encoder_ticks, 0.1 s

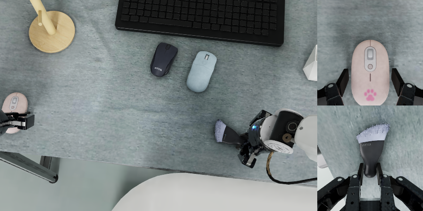R joints -54 -33 101 -93 36 -2 46, 310 -164 15, 7 19 -98, 94 -34 0, 28. L joints -77 52 -148 -93 31 13 11, 338 404 15, 42 -2 -91, -4 -100 0, 74. Camera 94 25 981, 29 2 -96, 8 -100 0
1432,1667,3198,989,2453,2030,2573,28,1176,2639,361,993,2404,2190,2176,74

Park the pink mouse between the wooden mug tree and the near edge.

1432,1667,3198,989,2453,2030,2573,0,1161,2649,358,978,2399,2198,2169,74
